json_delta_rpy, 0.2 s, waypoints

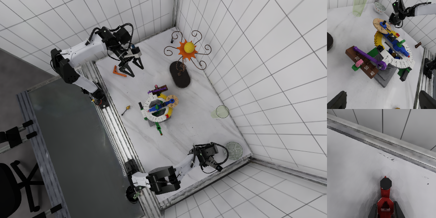R 484 -454 16, 30 -64 -71, -91 -41 -1, 20. L 318 232 245, 28 -86 -42, -74 -48 47, 90. Camera 297 -149 976, 8 16 -98, 89 -45 0

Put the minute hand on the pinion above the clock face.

{"right": {"position": {"x": -3.5, "y": 0.7, "z": 14.2}, "rotation": {"roll": -0.1, "pitch": 0.5, "yaw": -0.4}, "grip": 0.00}, "left": {"position": {"x": 0.1, "y": 0.0, "z": 0.2}, "rotation": {"roll": 0.0, "pitch": 0.0, "yaw": -0.1}}}
